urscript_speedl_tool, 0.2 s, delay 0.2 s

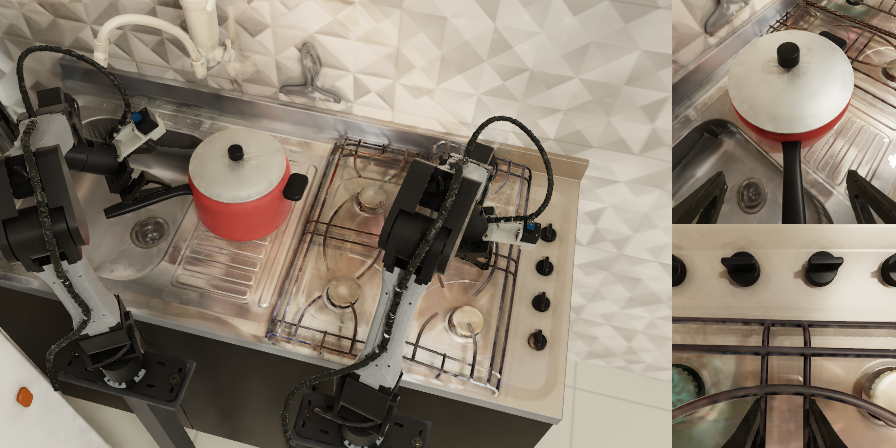R 277 1050 653, 40 91 -9, -25 1 -97, 33. L -319 918 758, 68 65 35, 42 5 -91, 89. Camera 1112, 0 82 57, 100 0 0

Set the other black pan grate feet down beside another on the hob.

speedl(in_tool([-0.003, 0.001, 0.002, 0.02, 0.00, 0.00]), a=5) # right
rq_move(255) # right
speedl(in_tool([-0.002, -0.001, 0.002, -0.02, 0.00, -0.01]), a=5) # left
rq_move(10) # left
